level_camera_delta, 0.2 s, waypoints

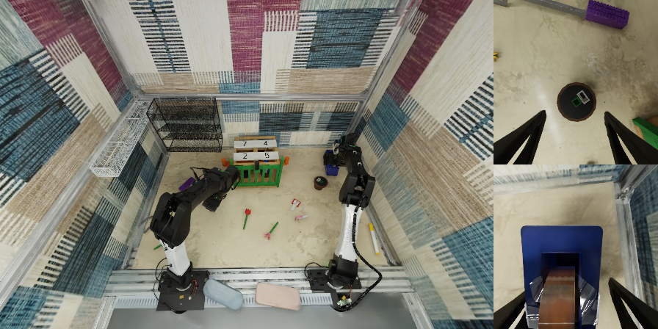R 494 870 721, 6 89 46, 99 0 -12, 92. L -185 803 443, -41 90 17, 37 -1 93, 82. Camera 897, -2 77 64, 100 2 0

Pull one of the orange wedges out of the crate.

R496491501501500500501 L502486517509528501495
